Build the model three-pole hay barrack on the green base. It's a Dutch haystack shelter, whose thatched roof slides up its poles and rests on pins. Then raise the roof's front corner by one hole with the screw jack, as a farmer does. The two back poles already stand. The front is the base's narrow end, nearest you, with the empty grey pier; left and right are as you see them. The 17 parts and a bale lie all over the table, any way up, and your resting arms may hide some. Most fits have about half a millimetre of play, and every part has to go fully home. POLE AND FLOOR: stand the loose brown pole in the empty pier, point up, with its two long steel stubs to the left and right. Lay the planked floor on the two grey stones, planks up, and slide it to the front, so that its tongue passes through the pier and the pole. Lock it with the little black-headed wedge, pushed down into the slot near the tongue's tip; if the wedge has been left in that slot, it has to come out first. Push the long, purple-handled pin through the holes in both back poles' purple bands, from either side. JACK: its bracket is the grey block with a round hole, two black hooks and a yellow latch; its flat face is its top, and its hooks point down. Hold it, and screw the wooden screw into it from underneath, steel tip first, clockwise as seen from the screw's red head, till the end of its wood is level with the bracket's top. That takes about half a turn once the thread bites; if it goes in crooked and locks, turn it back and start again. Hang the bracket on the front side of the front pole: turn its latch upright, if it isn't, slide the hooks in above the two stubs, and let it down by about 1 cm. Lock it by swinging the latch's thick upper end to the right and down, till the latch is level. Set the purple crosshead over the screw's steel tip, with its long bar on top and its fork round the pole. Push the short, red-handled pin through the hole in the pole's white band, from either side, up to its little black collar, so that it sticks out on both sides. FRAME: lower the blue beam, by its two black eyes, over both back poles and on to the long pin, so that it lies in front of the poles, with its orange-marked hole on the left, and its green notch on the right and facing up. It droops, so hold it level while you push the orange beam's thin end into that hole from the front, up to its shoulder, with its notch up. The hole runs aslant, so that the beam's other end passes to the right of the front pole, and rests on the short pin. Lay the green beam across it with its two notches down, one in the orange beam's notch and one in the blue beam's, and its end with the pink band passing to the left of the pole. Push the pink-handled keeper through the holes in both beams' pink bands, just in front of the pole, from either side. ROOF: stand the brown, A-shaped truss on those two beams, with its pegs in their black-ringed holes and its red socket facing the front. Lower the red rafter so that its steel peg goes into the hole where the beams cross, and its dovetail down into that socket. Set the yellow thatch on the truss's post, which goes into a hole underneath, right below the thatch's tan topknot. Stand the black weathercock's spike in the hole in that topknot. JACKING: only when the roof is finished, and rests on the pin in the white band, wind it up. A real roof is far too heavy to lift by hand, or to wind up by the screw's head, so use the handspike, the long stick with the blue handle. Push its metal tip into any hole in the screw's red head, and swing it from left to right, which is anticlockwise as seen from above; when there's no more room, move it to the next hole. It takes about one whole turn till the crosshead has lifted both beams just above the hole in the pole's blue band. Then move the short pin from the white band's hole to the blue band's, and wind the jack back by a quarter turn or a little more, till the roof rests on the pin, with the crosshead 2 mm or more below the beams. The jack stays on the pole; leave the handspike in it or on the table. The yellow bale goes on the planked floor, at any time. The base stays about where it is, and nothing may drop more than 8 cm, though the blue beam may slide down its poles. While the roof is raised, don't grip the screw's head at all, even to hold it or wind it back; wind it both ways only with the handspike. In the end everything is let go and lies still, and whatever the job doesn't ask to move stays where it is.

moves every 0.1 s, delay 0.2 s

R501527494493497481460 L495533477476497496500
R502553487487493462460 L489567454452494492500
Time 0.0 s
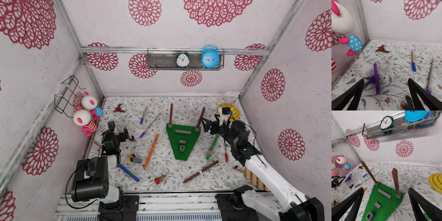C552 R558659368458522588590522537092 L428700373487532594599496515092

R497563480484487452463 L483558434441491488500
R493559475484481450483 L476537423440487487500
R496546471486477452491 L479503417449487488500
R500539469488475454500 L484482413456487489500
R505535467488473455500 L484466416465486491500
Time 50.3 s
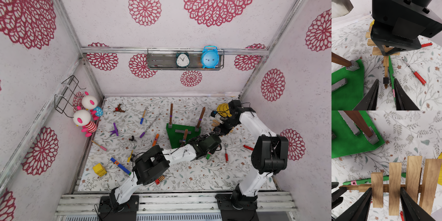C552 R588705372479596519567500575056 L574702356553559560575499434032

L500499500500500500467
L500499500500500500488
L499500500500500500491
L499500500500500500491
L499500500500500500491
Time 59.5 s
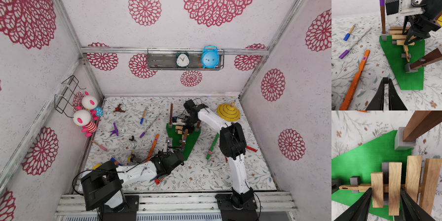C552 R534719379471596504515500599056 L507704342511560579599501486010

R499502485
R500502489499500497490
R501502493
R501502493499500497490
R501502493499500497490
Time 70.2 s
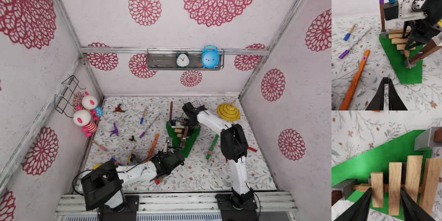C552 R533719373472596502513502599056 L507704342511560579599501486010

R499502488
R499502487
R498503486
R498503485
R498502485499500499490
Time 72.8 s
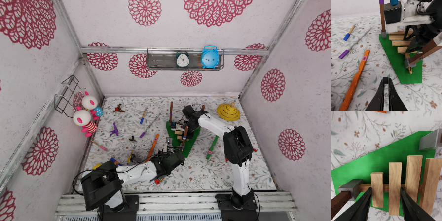C552 R533718369472596506514498599056 L507704342511560579599501486010

R500504500497499500490
R500504500497499500490
R500504500497499500490
R500504500497499500490
R500503499
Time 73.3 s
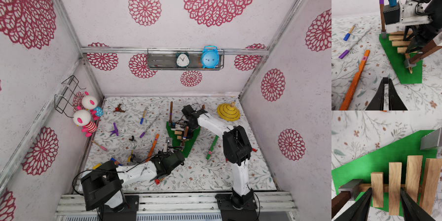C552 R533719369473596504514499599056 L507704342511560579599501486010

R500503499
R500503499
R501502499
R501502499
R501502499
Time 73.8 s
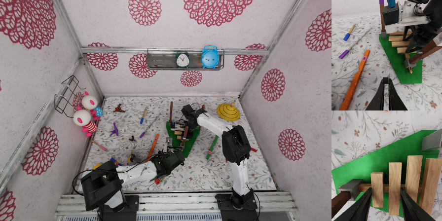C552 R532719369473596503513501599056 L507704342511560579599501486010

R501502499
R501502499
R501502499
R501502499
hold
R501501500
hold
R501501500500500500514
R501501500500500499510
R501501500500500499508
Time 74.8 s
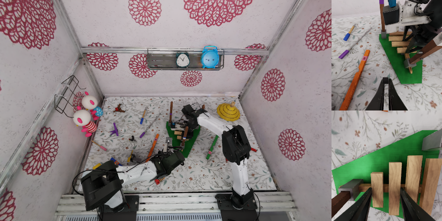C552 R532719369472596502513501599056 L507704342511560579599501486010

R501501505
R501502505
R501501505
R506494499500500498500
R511487494498500497500
R512478496499500497500
R512470497
R509466498500500500500
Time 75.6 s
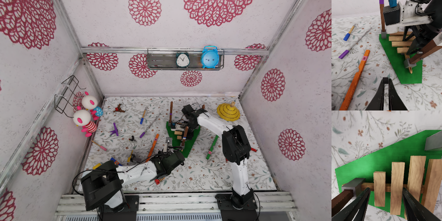C552 R533719368473596500511503599066 L507704342511560579599501486010

R508465499
R506467502503501502500
R500465511507501505500
R498468514509501506500
R497469515509501506500
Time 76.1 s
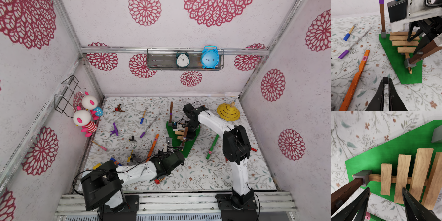C552 R536715365478597494511509599066 L507704342511560579599501486010

R496470515510501506500
R495469515510501506500
R495470515510501506500
R495470515510501506500
R496471514509501506500
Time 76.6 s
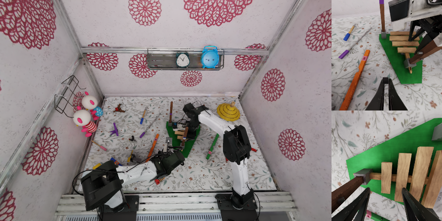C552 R537715365478597494512509599066 L507704342511560579599501486010

R496476512508501505500
R496486508505500503500
R497497503
R498504500
R499505498
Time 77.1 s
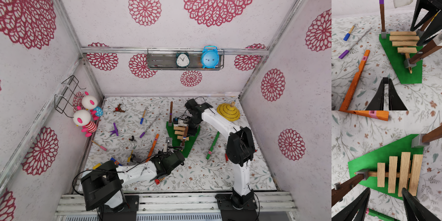C552 R536706369473596502512501599066 L507704342511560579599501486010

R499505498
R500505498
R499505498
R500505499
R500505499
R501504499
R500504499
R505492494490517503500 L512499501500499501491
R510479489482535505500 L524498501499498503491
R524461496487544506500 L553491509501500499491
R537448505496547505500 L575483514504501493491
R552440496505545503500 L560493515504501493491
